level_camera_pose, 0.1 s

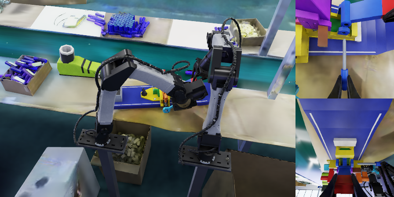R 216 855 888, -44 90 -1, 6 2 -100, 26. L 172 900 776, 23 82 52, 95 -31 6, 11. Camera 970, 0 74 67, 100 0 0
R554714472456590499506502400026 L543725444523582552595469506011

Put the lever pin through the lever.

R554716472457590498506501400000 L543725444523582552595469506000
